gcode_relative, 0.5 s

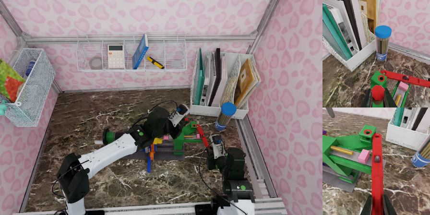R 234 -279 174, 82 21 -54, 25 -97 0, 16. L 335 -174 261, 44 -81 -39, -88 -47 -2, 15. Camera -88 -45 979, 57 -3 -82, -5 -100 0

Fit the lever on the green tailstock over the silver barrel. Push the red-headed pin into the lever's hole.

T1 G91 G1 X0.3 Y-0.6 Z-0.2 A-0.2 B0.4 C0.0 S0.0
T2 G91 G1 X0.0 Y0.0 Z0.0 A0.0 B0.0 C0.0 S0.0
